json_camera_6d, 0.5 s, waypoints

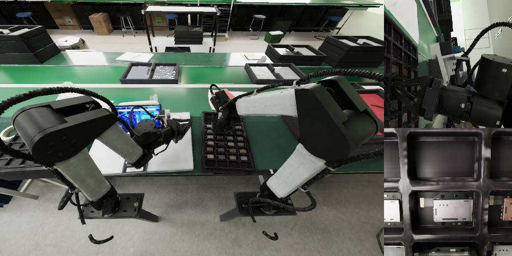R 142 15 667, 1 35 94, 100 5 -3, 28. L -12 -21 556, 81 -44 38, 9 -56 -83, 22. Camera 558, 1 -62 -79
{"right": {"position": [0.142, 0.015, 0.667], "rotation": [0.058, -0.934, 0.352, 0.998, 0.052, -0.026], "gripper": 0.028}, "left": {"position": [-0.012, -0.021, 0.556], "rotation": [-0.574, -0.706, 0.415, 0.089, -0.558, -0.825], "gripper": 0.022}}

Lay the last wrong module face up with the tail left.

{"right": {"position": [0.142, 0.015, 0.663], "rotation": [0.058, -0.934, 0.352, 0.998, 0.052, -0.027], "gripper": 0.043}, "left": {"position": [-0.012, -0.021, 0.556], "rotation": [-0.574, -0.706, 0.415, 0.089, -0.558, -0.825], "gripper": 0.023}}
